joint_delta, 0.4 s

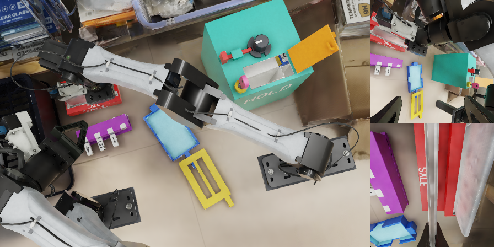R joints 55 167 147 -72 0 -36, 302 177 99, -1 -2 -100, 100 2 -1, 7. L joints 47 46 31 -73 52 17, 161 226 312, 59 -53 -61, 20 -64 74, 82. Camera -8 36 1157, 16 -4 -99, -23 -97 0

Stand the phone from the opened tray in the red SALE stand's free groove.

R501511506522500501493 L500500500500500500499
